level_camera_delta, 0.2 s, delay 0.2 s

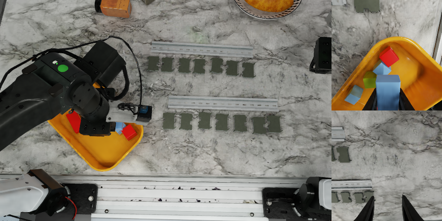R 326 577 282, 1 98 18, 100 1 -10, 38. L -163 620 170, 10 99 -3, -6 -3 -100, 28. Camera 712, -5 95 30, 100 5 0

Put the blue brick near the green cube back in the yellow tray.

R500500500500500500500 L487545468504498498489
